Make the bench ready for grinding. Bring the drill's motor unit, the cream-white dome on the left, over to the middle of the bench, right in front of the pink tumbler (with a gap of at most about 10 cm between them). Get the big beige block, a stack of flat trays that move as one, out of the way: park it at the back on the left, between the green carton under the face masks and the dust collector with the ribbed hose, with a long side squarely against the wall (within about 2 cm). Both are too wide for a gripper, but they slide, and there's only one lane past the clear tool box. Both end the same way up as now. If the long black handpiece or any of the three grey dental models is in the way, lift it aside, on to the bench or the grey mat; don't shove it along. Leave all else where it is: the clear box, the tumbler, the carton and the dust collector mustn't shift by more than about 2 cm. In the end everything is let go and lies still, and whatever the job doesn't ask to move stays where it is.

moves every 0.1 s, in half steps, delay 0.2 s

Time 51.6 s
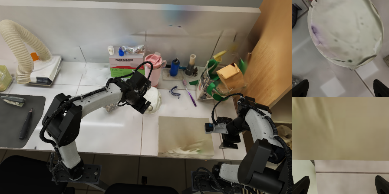C557 R587703320476597494506508600094 L496698364522593528577501437095

R466534536516500499500
R443522540515500507500
R425508543515504509500
R415502540515508509500
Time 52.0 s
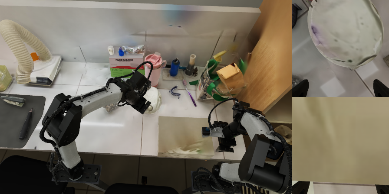C557 R583708321476597494503507600094 L496698364522593528577501437095

R418500532513508509500
R416494530513510509500 L487484491498496500500
R412492530513512507500 L473468484496492500500
R426492531515512507500 L471466482496492500500
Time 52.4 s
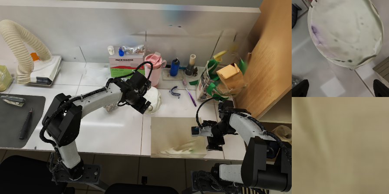C557 R573710322475597494501506600094 L496698364522593528577501437095

R428492531515512507500 L450466467494490500500
R432492533515514507500 L433474455492486503500
R424492535515512507500 L416486440488484505500
R416490536517510507500 L405506429482484507500
